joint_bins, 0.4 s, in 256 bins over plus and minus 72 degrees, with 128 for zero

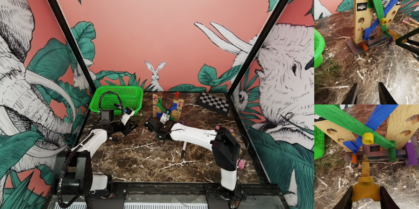R joints 58 111 85 -37 38 68, 331 23 135, 70 -4 -72, -26 -95 -19, 39. L joints 0 78 42 -12 44 26, 329 187 150, 47 -70 -54, -74 -64 18, 32. Camera -122 54 879, 64 0 -77, 1 -100 1

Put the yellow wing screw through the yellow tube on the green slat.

128 128 129 127 128 128 0 128 128 128 128 128 128 88
